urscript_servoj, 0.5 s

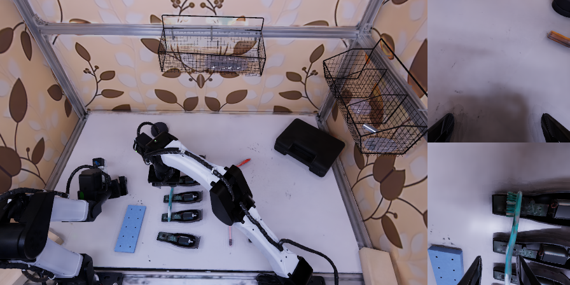R joints 52 146 141 -79 0 50, 309 103 68, 6 8 -99, 5 -100 -8, 34. L joints 1 87 20 27 -4 -9, 341 319 28, 76 8 -64, 16 -98 7, 93. Camera -146 -72 862, 64 1 -77, 1 -100 0
servoj([0.9149, 2.5545, 2.4639, -1.3849, 0.0042, 0.8760]) # right
rq_move(161) # right
servoj([0.0123, 1.5226, 0.3479, 0.4641, -0.0750, -0.1562]) # left
rq_move(0) # left

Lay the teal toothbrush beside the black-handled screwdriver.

servoj([0.9132, 2.5599, 2.4609, -1.3964, 0.0062, 0.8739]) # right
rq_move(162) # right
